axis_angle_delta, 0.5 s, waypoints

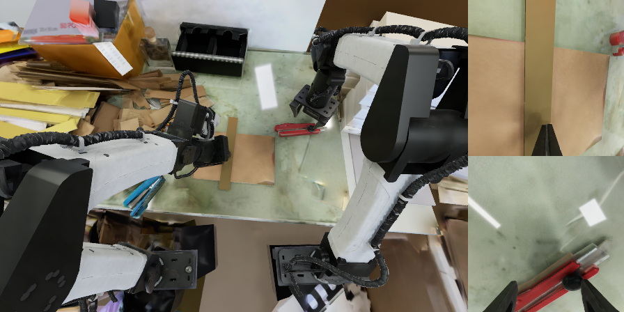R 389 -224 33, -4 -2 -100, -66 -75 4, 64. L 286 18 25, 25 -55 -80, -7 -83 55, 0. Camera 52 8 569, 39 -2 -92, -3 -100 0

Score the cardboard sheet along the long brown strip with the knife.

right position: 0.1 0.5 3.6; rotation: -0.61 -0.47 -0.63 30.8; gripper: 6.4
left position: 0.3 -0.2 0.6; rotation: -0.80 -0.57 -0.20 2.4
